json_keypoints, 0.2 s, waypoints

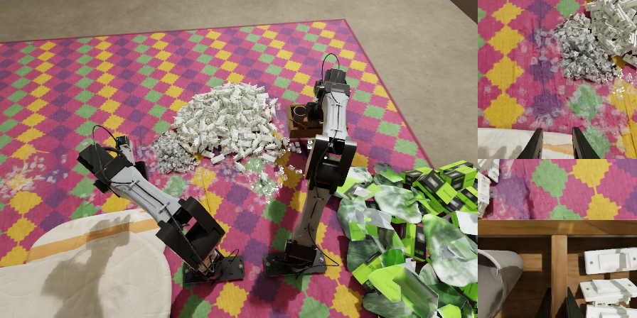R 488 -290 158, 43 -7 -90, -8 -100 4, 12. L 278 355 199, 60 8 -80, 14 -99 0, 30. Camera -151 40 884, 55 -2 -84, -7 -100 -3
{"right": {"points": [436.8, -281.3, 266.0, 489.8, -273.7, 157.4, 487.2, -305.4, 158.6]}, "left": {"points": [205.9, 344.9, 294.4, 281.2, 330.2, 198.8, 274.1, 379.8, 198.7]}}

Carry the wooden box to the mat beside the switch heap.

{"right": {"points": [462.5, -329.2, 195.7, 516.0, -321.7, 88.1, 514.8, -341.7, 88.0]}, "left": {"points": [206.5, 343.7, 294.7, 281.9, 329.1, 199.0, 274.5, 379.4, 199.0]}}
